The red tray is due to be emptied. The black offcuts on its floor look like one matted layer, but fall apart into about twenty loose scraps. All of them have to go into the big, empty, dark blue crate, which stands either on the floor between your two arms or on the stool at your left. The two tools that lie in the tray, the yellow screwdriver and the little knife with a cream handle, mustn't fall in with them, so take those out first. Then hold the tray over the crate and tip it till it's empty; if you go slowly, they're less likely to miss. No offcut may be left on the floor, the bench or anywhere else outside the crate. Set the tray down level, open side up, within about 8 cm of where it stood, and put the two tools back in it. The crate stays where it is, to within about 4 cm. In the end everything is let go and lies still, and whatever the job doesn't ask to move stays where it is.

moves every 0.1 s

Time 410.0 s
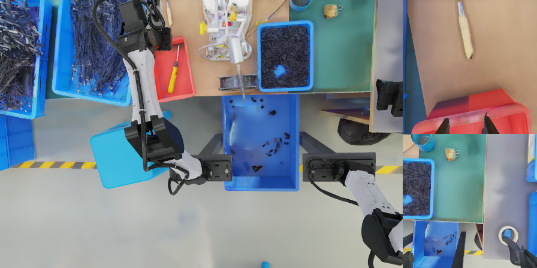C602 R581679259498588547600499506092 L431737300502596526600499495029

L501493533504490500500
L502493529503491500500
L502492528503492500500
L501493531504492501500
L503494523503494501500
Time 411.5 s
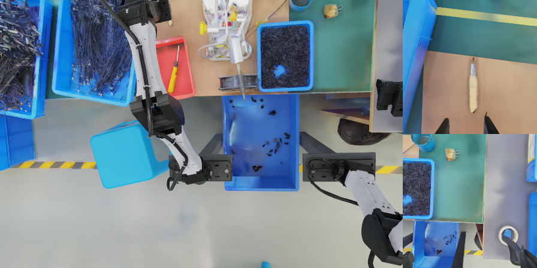C602 R581679259498588547600499506092 L430737318497595531599499512028

L506493507
L506493507
L506493506
L505495505
L503497502
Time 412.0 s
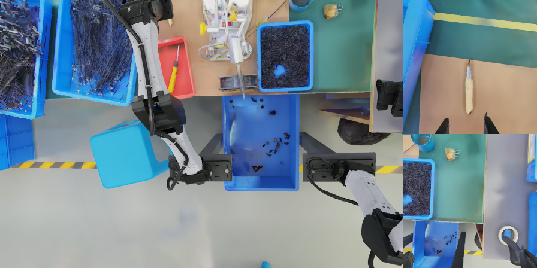C602 R581679259498588547600499506092 L431736320497595532599499513028

L500498501
hold
hold
L500511500
L500522499
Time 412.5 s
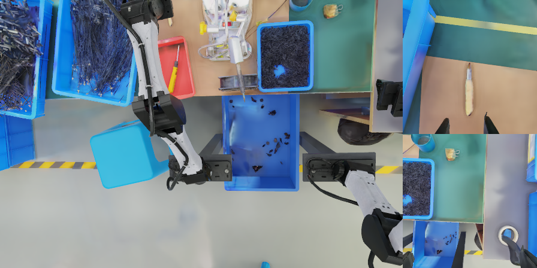C602 R581679259498588547600499506092 L431736320496594533599499513028

L501535496
L503543491497501499500
L503538492
L502535493
L502531495
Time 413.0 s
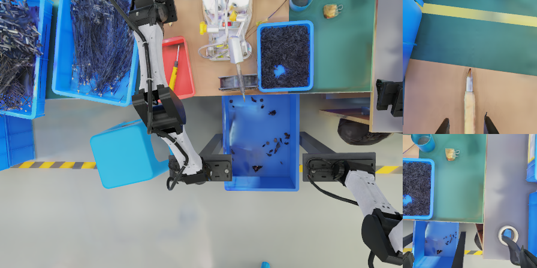C602 R581679259498588547600499506092 L431749321496594534599500513028

L502532494
L502526495
L502520495
L502514496
L502510496
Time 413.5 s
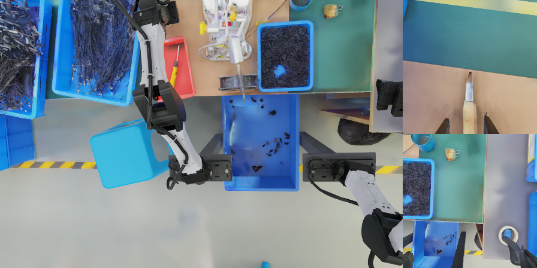C602 R581679259498588547600499506092 L431755321496594533599499513028

L502509496
L502509495
L502509495
L502509495
L502507496
L501504498
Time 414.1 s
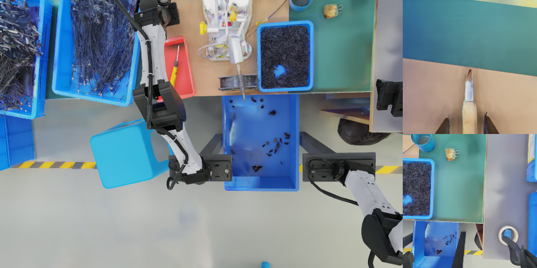C602 R581679259498588547600499506092 L431756320496595532599499513028

L501502499500501500472
L501502498500501500472
L502503497499501499490
L502502497499501499490
L502502497499501499490
L502490498
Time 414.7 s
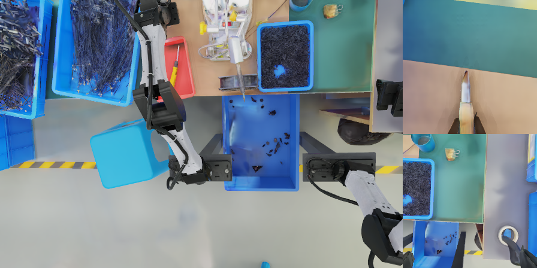C602 R581679259498588547600499506092 L431756321495594533599500513011

L502478498
L501457502
L499437508503500500490
L495425519509500502490
L494424522511500503490
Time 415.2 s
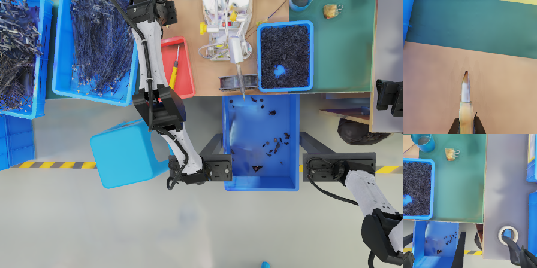C602 R581679259498588547600499506092 L432745317498597525599499513011

L496444516509500502490
L496462514508500502490
L497478509506500501490
L498482508505500501490
L497482508505500501490
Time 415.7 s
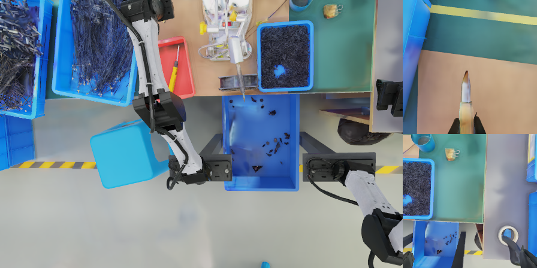C602 R581679259498588547600499506092 L432738319497596528599499513011

L497482508505500502490
L497485507504500501490
L498490504
L499493502
hold
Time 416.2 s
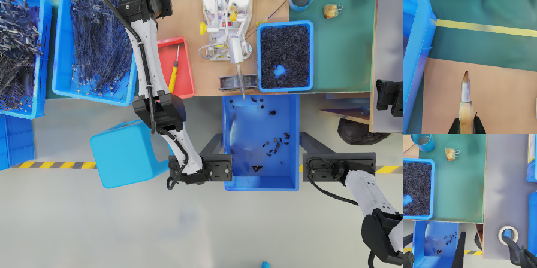C602 R581679259498588547600499506092 L431734321497595532599499512011

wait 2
L499499488
L499499476
L500497463500499500490
L497488459
L493485457503497501490
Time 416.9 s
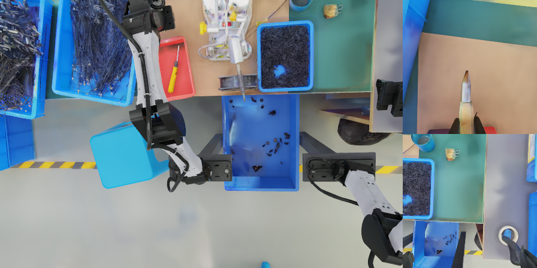C602 R581679259498588547600499506092 L432736310497595531599499512011

L492488455503497501490
L493493454501497501490
L495495454
L495496455
L494496455502498500490
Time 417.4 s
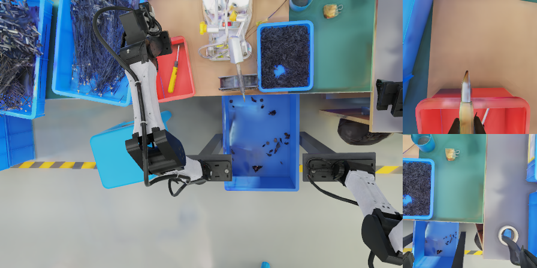C602 R581679259498588547600499506092 L430734292496595531599500515011

L495497455
L496498455
L497510463501499500490
L498521470
L499534479
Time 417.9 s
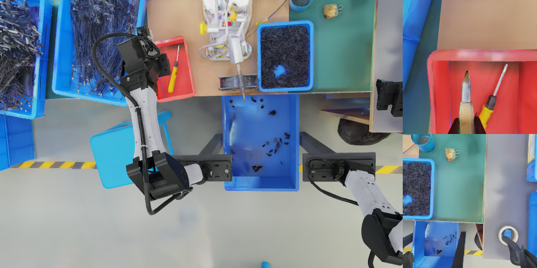C602 R581679259498588547600499506092 L428738279495594533599499516011

L501540484
L500538490
L500539490
L500539490496499499490
L500536490496499499490
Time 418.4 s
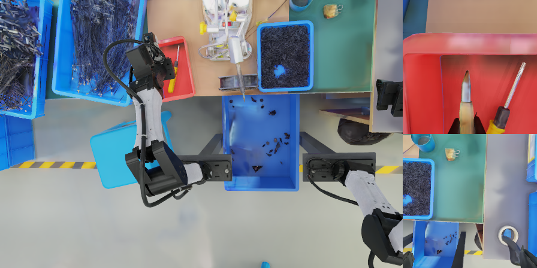C602 R581679259498588547600499506092 L428749278494593535599500516011

L500527492497498499490
L500521492497498499490
L500515492497498499490
L500513491497498499490
L500512491497498499490
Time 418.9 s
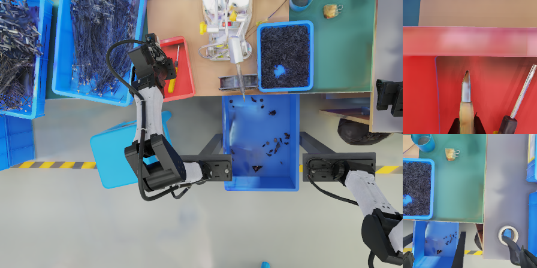C602 R581679259498588547600499506092 L428753278495594535599500516011

L500512491497498499490
L500512491497498499514
L500511491497498499511
L499509492498498499508
L498505495
L498502498
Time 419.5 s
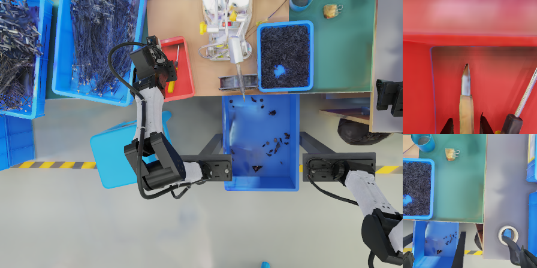C602 R581679259498588547600499506092 L428755276495594533599499516022

L499501499
L499490499
L499479499
L499459500
L497439506503500502500
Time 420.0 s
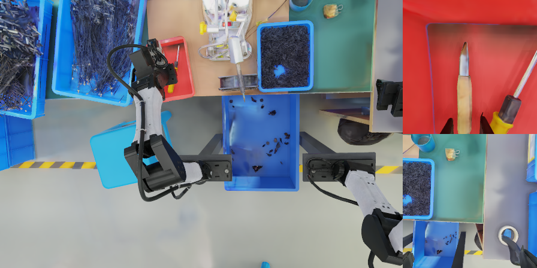C602 R581679259498588547600499506092 L429755272498596526598498517022

L497423510508500504500
L499417508510500505500
L507424493509500504514
L514431484508501504514
L518438480508501503516
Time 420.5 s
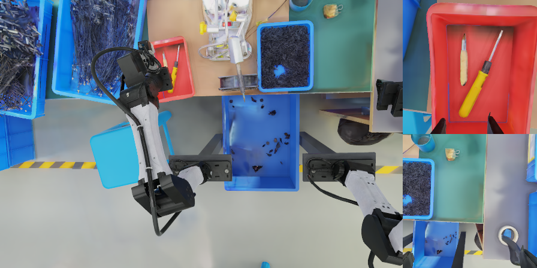C602 R581679259498588547600499506092 L432729266497596529598498518037

L518442481508501503510
L517450484508501503511
L516455487507501503506
L511466495506501503500
L506475502506501503500
